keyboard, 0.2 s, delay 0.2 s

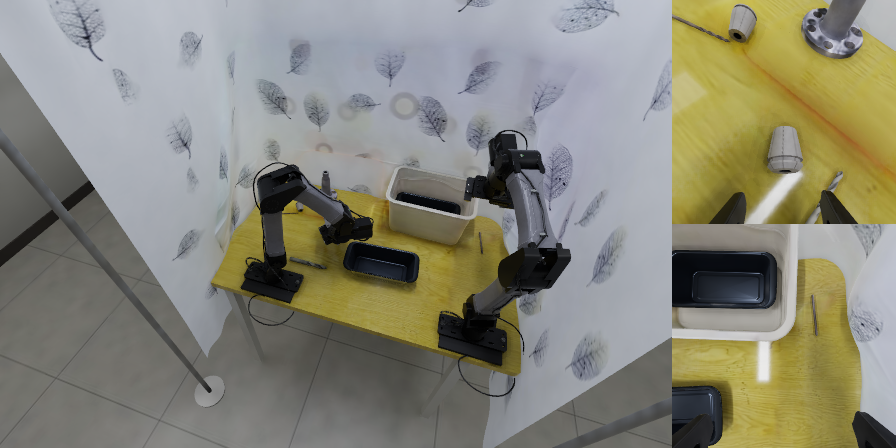R 445 688 738, 14 89 43, 96 -1 -29, 92. L -16 941 853, -22 66 72, 89 -17 43, 50. Camera 998, 0 73 68, 100 0 0

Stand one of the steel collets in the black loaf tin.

L> d1 f1 x1
